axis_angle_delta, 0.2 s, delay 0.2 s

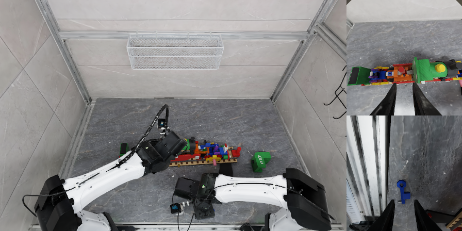R 91 -49 59, 3 -2 -100, 99 17 3, 36. L 292 104 209, 73 4 -68, 1 -100 -4, 30. Camera -120 65 888, 64 -1 -77, 0 -100 1

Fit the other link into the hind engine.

right position: -0.5 0.5 -0.1; rotation: 0.19 0.59 0.78 2.5; gripper: 3.7
left position: 0.0 0.0 0.0; rotation: -0.79 -0.61 0.00 0.1; gripper: 3.1
